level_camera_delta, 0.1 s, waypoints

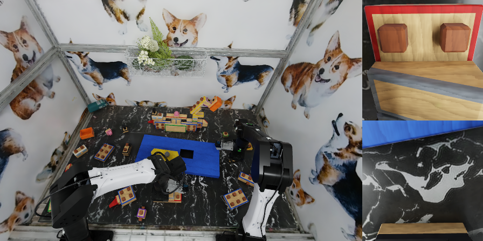R 305 789 428, 0 100 0, 31 0 95, 64. L -67 754 231, -1 100 -1, -3 -1 -100, 63. Camera 803, 2 76 65, 100 -2 0

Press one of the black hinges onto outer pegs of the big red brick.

R500500499500500500459 L489520494497501506459
